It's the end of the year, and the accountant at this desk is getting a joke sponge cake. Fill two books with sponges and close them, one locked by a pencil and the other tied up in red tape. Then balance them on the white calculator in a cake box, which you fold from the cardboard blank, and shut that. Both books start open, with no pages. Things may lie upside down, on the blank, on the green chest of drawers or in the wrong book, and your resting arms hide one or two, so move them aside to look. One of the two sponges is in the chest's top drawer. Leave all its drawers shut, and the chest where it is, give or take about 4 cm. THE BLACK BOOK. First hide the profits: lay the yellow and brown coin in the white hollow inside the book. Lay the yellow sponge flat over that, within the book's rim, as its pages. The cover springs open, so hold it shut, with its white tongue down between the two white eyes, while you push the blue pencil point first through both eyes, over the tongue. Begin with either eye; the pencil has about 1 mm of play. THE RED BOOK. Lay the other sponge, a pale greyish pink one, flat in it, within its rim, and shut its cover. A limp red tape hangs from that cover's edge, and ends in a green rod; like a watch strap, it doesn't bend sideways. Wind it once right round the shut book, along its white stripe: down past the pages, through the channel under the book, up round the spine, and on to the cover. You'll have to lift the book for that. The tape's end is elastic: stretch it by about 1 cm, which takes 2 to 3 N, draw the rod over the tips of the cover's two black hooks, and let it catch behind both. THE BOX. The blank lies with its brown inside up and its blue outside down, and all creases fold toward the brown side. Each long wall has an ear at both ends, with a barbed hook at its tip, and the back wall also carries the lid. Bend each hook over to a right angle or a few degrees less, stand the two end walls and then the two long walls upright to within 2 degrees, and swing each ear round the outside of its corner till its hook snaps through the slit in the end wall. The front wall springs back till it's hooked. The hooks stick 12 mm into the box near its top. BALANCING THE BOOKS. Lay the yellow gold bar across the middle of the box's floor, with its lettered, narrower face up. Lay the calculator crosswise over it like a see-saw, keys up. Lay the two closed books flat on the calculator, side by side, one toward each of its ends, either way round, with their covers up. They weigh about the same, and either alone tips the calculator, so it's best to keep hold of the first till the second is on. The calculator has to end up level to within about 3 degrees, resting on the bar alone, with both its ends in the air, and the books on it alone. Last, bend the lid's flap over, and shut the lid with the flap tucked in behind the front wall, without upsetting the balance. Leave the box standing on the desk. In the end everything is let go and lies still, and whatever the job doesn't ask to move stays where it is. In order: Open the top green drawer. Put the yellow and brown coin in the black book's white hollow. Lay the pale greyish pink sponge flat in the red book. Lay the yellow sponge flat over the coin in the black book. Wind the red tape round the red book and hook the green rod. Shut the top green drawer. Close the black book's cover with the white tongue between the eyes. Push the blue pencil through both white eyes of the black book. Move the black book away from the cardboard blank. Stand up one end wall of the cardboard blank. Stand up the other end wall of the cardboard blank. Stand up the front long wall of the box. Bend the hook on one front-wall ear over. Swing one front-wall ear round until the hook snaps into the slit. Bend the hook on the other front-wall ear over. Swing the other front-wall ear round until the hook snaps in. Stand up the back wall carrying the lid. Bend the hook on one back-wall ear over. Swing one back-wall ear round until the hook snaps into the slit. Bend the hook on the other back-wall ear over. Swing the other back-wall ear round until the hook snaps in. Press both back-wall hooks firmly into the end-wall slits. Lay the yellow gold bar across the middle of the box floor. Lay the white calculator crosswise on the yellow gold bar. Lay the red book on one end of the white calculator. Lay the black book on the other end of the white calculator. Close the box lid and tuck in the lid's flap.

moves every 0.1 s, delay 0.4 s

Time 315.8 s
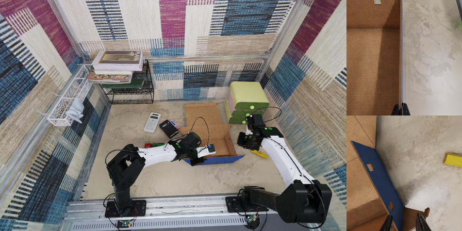C551 R593689347506595529590507458028 L542704332571570503507498400003

R512506480489517498500
R509505484491511498500
R507504488493506497500
R503504490494503498500
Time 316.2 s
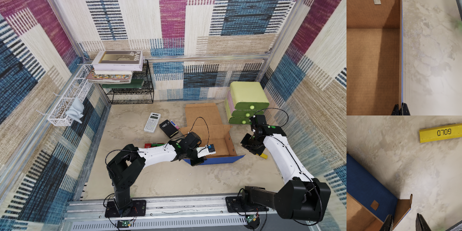C551 R598690341510598518572505431028 L542704332571570503507498400003

R500505492495500499500
R501505492495500499500
R502505491495500499500
R502505490495500499500
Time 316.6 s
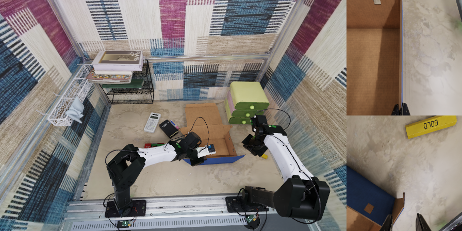C551 R599691339511598514565504424028 L542704332571570503507498400003

R501505490495500499500
R501505490495500499500
R501505490495500499500
R502505490495500499500
R502505490495500499500
R502505491495500499500
R501505491495500499500
R501505491495500499500
R501505492495500499500
R502505492495500499500
R502505491495500499500
R502505491495500499500
R501505492495500499500
R501505492495500499500
R501505492495500499500
R500515496495500501500
R499525499494500503500
R498525500494500504500
R497526503496499504500
R499523504499499503500
R499520503
R499519501
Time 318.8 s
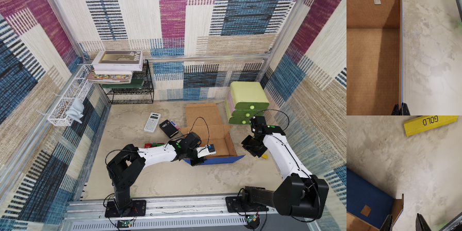C551 R599694338510599510564502423028 L542704332571570503507498400003

R499517501
R500517500
R500517499
R500515499
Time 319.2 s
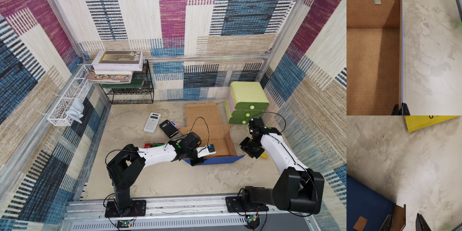C551 R599700339507599509563503423028 L542704332571570503507498400003

R500512498
R500509498
R501504497498499499500
R502501497498499498500
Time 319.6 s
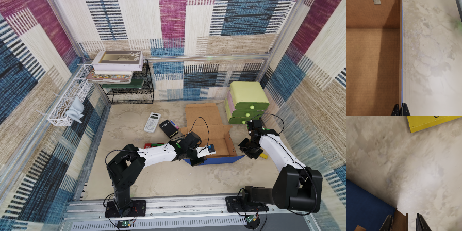C551 R599703340507599510563504423028 L542704332571570503507498400003

R502501496498499498500
R502501496
R503501496
R503501496
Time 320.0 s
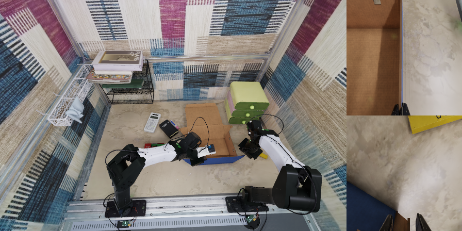C551 R599704340507599511563504423028 L542704332571570503507498400003

R503501497
R503501497
R503501497
R503501497
R503501497
R503501497
R502501497
R501501498
R500501498
R500501498
R500501498
R500501498
